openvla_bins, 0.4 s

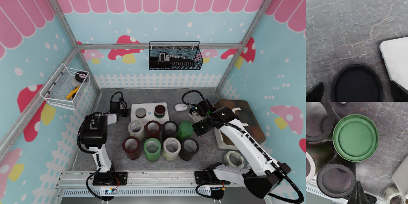R 252 163 720, -9 44 89, 90 -35 27, 0. L -240 69 1032, 8 -13 99, 99 8 -7, 99. Camera 878, 0 -63 -78

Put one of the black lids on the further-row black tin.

128 128 128 128 128 128 0 128 129 128 129 127 128 255
